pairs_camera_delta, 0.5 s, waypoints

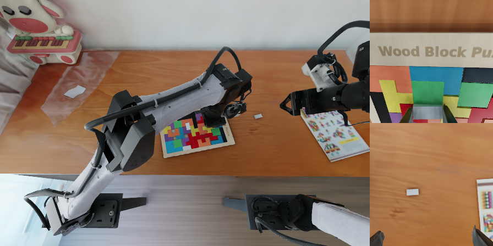R 346 -61 475, -9 -3 100, 98 -16 8, 92. L 92 -8 593, 0 35 94, 18 92 -34, 29. Camera 558, 0 -42 -91

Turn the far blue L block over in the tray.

R: position x=+0 y=+0 z=+0 grip=-1 | L: position x=+1 y=+0 z=-1 grip=+10
